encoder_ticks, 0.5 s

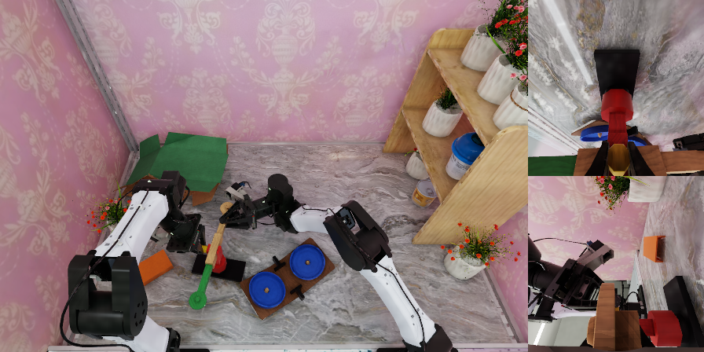R joints 40 147 100 48 -74 90, 338 185 111, -40 91 0, -2 -1 -100, 18. L joints -2 89 69 -73 19 -82, 254 241 118, -7 -33 -94, 98 -18 -1, 18. Camera -117 69 891, 62 0 -78, 0 -100 0
2499,3726,3188,2589,1205,3071,18,2025,3065,2837,1220,2267,1120,18

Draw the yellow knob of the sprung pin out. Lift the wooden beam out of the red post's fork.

2499,3726,3188,2591,1205,3071,11,2066,3077,2846,1209,2260,1163,4
